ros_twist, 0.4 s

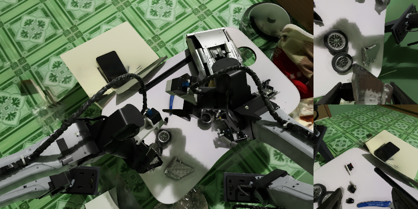R 240 -16 134, 13 88 -47, 99 -12 5, 75. L 82 30 106, -15 -59 -79, -54 -62 57, 74. Camera 59 -3 728, 26 4 -97, 4 -100 -2

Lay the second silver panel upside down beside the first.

right_twist: {linear: {x: -0.004, y: 0.004, z: -0.020}, angular: {x: -0.46, y: 0.23, z: -0.17}}
right_gripper: {position: 0.061}
left_twist: {linear: {x: -0.081, y: -0.018, z: -0.051}, angular: {x: 0.64, y: -0.21, z: -0.23}}
left_gripper: {position: 0.069}
